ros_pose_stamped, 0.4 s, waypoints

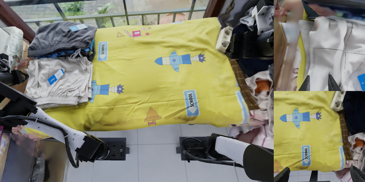R 275 -281 320, 46 -2 -89, -4 -100 0, 92. L 353 650 88, 56 0 -83, 15 -98 11, 25. Camera -10 8 724, 38 9 -92, 0 -100 -9
right_pose: {position: {x: 0.2745, y: -0.2806, z: 0.3203}, orientation: {x: 0.971, y: -0.018, z: 0.239, w: 0.005}}
right_gripper: {position: 0.0918}
left_pose: {position: {x: 0.3530, y: 0.6504, z: 0.0881}, orientation: {x: 0.952, y: 0.086, z: 0.293, w: 0.029}}
left_gripper: {position: 0.0253}

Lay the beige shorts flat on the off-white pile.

right_pose: {position: {x: 0.2747, y: -0.2806, z: 0.3204}, orientation: {x: 0.971, y: -0.018, z: 0.239, w: 0.004}}
left_pose: {position: {x: 0.3021, y: 0.6532, z: 0.1682}, orientation: {x: 0.952, y: 0.080, z: 0.296, w: 0.023}}
left_gripper: {position: 0.0417}
